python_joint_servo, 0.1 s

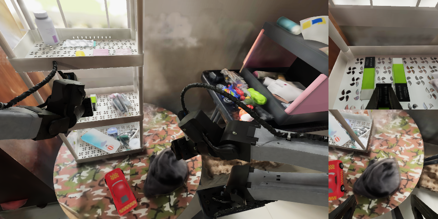R joints 47 50 25 -34 18 28, 185 -186 251, 54 14 -83, 24 -97 -1, 80. L joints -32 89 42 12 -28 -19, 387 164 299, 86 2 -51, 3 -100 1, 15. Camera -89 -7 745, 66 -22 -72, -21 -97 10
right.servo_j([0.824, 0.881, 0.431, -0.597, 0.309, 0.496])
right.gripper.move(0.080)
left.servo_j([-0.551, 1.546, 0.725, 0.202, -0.488, -0.336])
left.gripper.move(0.015)

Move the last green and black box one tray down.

left.servo_j([-0.558, 1.570, 0.747, 0.155, -0.475, -0.351])
left.gripper.move(0.014)
